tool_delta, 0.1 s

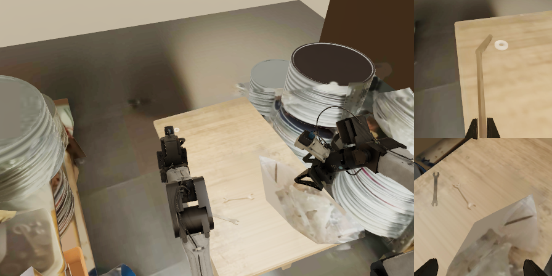R 282 754 625, -62 71 33, 46 -1 89, 84. L -125 920 845, -13 50 85, 99 -2 16, 11. Camera 933, 0 71 71, 100 -1 0

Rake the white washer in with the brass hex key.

R500500500500500500500 L490515491488495506498
